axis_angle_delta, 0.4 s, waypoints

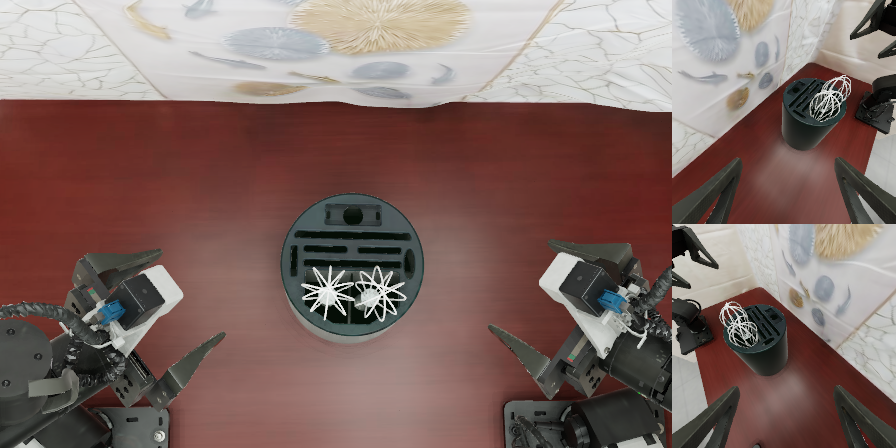R 155 -181 284, 53 67 -52, 79 -62 0, 94. L 151 141 283, 52 -68 -52, -79 -61 0, 94. Camera 108 -1 954, 16 0 -99, -2 -100 0

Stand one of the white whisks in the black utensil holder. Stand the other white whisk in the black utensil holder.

right position: -0.6 -0.3 0.3; rotation: -0.98 0.19 -0.11 0.6; gripper: 9.4
left position: 0.0 0.4 0.2; rotation: 0.36 0.62 0.69 1.3; gripper: 9.4
